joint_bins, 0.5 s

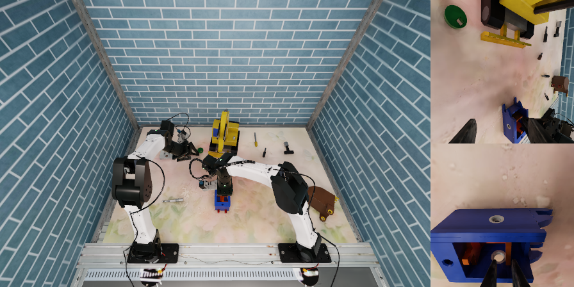R joints 53 123 97 -67 1 -35, 243 10 60, -2 -5 -100, 100 -3 -2, 18. L joints -4 109 86 -50 40 -11, 404 165 140, 16 -67 -73, -6 -74 67, 57. Camera -130 62 874, 64 -1 -77, 0 -100 1

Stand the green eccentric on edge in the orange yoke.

119 83 94 122 127 116 50 129 136 120 162 130 160 155
